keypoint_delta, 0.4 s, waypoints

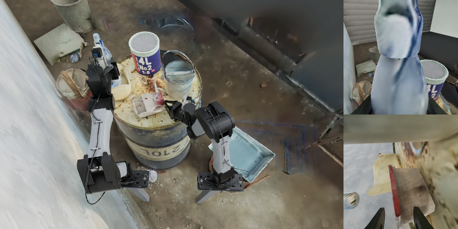R -31 926 557, -70 22 68, 15 98 -16, 38. L -279 639 601, -14 10 99, 99 0 14, 61. Camera 1861, 0 88 47, 100 0 0

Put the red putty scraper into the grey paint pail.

R496497509505516499500481505 L500500500461500494539500506
